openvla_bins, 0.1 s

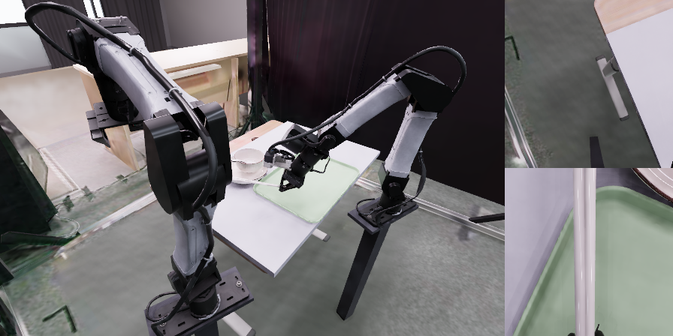R 101 66 880, -47 64 61, 28 -55 79, 9. L -276 -70 595, -21 49 85, 88 -27 38, 92. Camera 614, 0 -83 -56

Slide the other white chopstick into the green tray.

140 128 128 128 122 124 0 128 128 128 128 128 128 255
